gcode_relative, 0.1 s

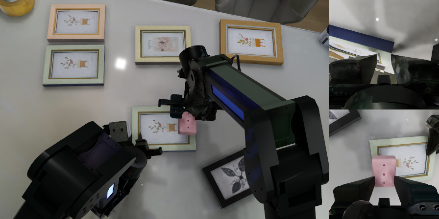R 422 -100 75, -2 9 -100, 2 100 9, 35. L 379 37 16, 77 -14 -62, -6 96 -28, 25. Camera 153 -13 846, 35 -3 -94, 2 -100 4

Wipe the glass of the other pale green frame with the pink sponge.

T1 G91 G1 X-8.1 Y3.0 Z-1.0 A-0.2 B-0.1 C0.2 S23.9
T2 G91 G1 X5.7 Y5.7 Z1.6 A0.1 B-0.5 C-0.9 S0.0
